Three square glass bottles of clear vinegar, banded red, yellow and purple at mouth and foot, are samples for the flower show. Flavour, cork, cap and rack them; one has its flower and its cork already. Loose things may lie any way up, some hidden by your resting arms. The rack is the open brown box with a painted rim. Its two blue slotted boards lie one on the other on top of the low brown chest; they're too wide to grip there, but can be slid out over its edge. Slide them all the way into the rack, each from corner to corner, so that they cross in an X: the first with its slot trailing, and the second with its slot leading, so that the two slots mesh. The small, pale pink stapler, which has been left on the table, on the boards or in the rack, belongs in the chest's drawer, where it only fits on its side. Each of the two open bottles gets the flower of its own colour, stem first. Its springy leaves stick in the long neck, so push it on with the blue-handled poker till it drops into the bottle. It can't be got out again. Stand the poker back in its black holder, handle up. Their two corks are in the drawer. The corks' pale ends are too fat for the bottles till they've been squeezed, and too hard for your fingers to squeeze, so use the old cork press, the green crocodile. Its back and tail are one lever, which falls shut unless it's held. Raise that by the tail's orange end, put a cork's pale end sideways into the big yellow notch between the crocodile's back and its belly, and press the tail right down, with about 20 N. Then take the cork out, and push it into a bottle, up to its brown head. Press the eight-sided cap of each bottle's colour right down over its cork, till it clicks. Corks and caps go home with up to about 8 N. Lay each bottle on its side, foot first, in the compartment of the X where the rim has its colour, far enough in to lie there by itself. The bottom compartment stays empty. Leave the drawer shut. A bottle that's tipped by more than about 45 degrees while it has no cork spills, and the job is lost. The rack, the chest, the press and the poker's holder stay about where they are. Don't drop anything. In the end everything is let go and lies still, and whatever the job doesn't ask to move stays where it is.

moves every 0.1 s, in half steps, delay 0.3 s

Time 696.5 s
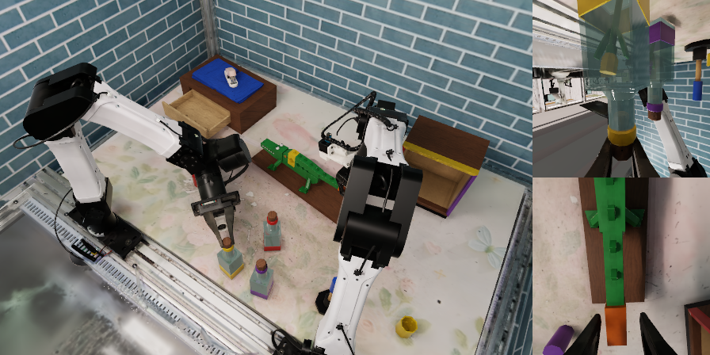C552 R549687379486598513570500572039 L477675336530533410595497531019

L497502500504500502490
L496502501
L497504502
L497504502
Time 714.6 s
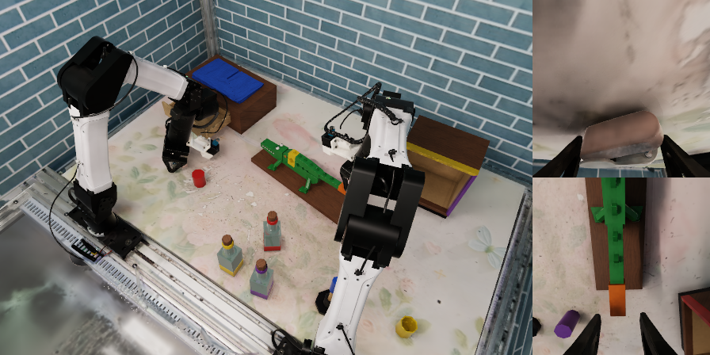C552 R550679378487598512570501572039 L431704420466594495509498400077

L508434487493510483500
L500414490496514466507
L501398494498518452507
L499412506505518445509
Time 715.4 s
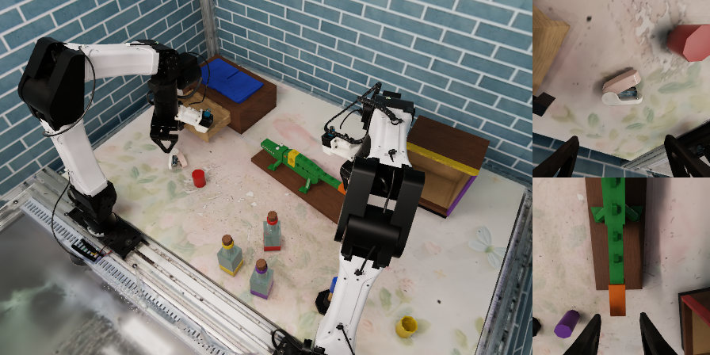C552 R550679378487598512570501572039 L433680422494600500503500400089

L507566517509512464500
L514558510508510477500
L513548501504508488500
L515528504504506492500
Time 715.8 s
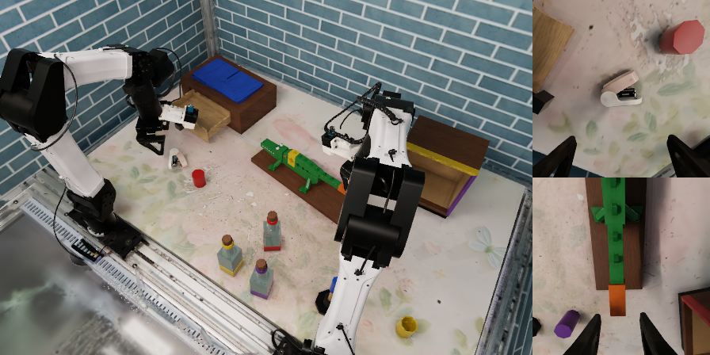C552 R550679378487598512570501572039 L429685420510599498501498400091

L512516506503504493500
L512512506503504493500
L510512503501504494500
L510512503502504496500
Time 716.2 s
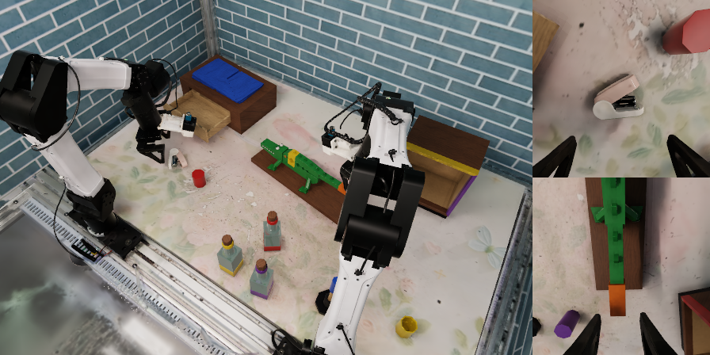C552 R550679378487598512570501572039 L429691420515599499500499400091

L508512501
L506512501
L506508501
L503506500
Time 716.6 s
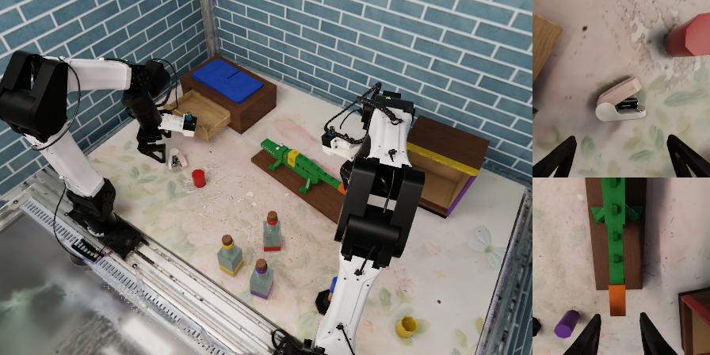C552 R550679378487598512570501572039 L429692420516599500499500400091

hold
hold
hold
hold
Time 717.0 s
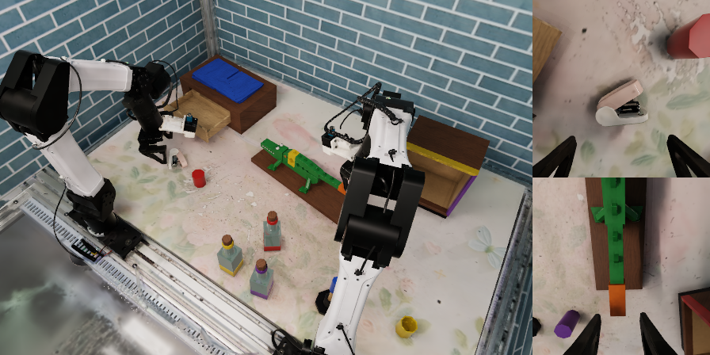C552 R550679378487598512570501572039 L430693420517598500499500400091

L506520505502504499500
L515542514506508498500
L515550511505508497500
L515544507503504498500
L511532505503502498500
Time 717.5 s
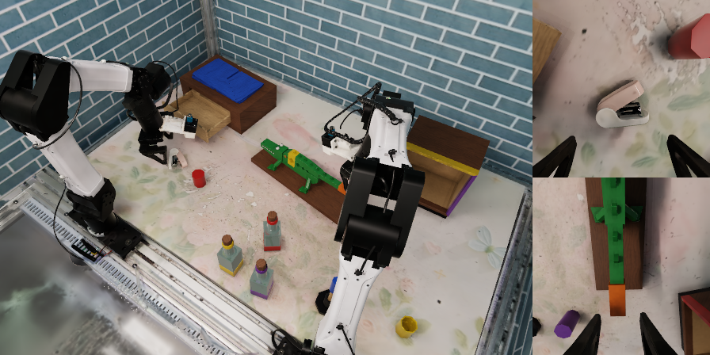C552 R550679378487598512570501572039 L430694421518598500498500400091

L508528501502502499500
L504518499
L504508502
L503500505
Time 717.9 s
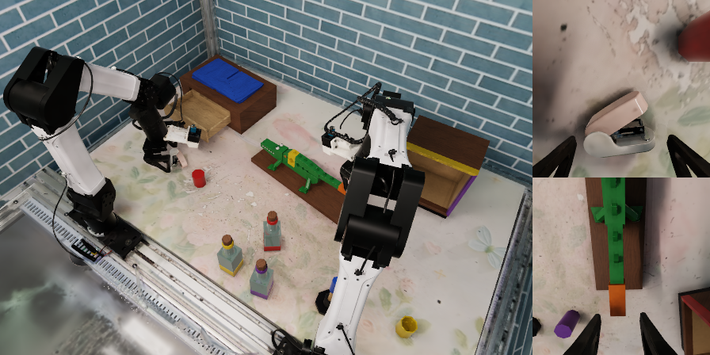C552 R550679378487598512570501572039 L431703420517598499495500400091

L503498505
L504498502
hold
hold
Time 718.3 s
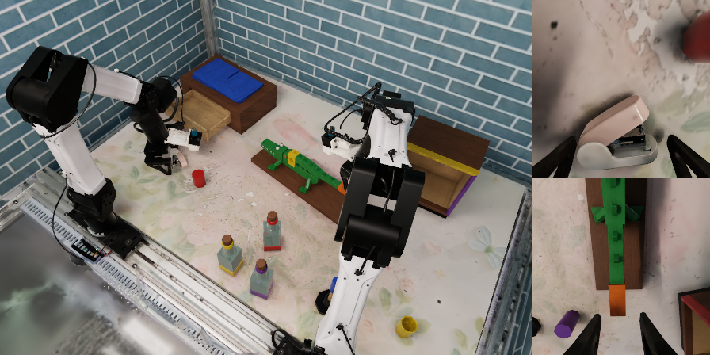C552 R550679378487598512570501572039 L431704420518598499494500400091

hold
hold
hold
L501500502500498500465
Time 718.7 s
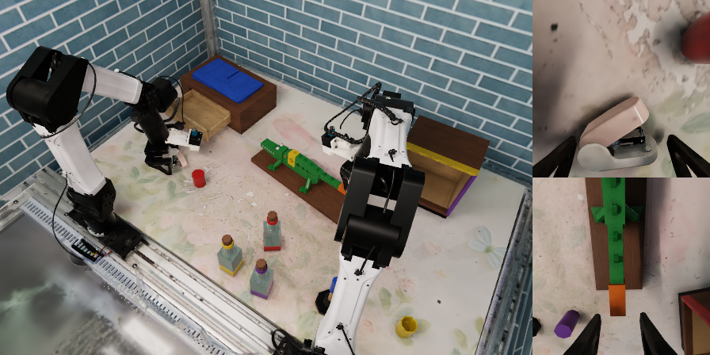C552 R550679378487598512570501572039 L432704420518598499494500400091

L501500502500498500465
L501500502500498500481
L500500503500498500491
L500500503500500500491
L500500503500500500491
